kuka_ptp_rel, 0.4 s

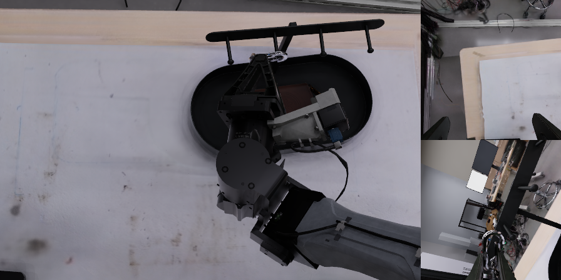R joints 60 87 33 47 65 74, 305 -94 205, 99 -10 -5, -9 -38 -92, 17. L joints 12 77 100 -85 6 10, 274 350 322, 49 -1 -87, 0 -100 1, 92. Camera -6 -8 863, 30 -4 -95, 7 -100 6

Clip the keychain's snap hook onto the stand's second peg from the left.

R: PTP_REL {A1 -1.57, A2 1.20, A3 4.38, A4 -6.94, A5 0.76, A6 9.05}
R: GRIP(0.0)
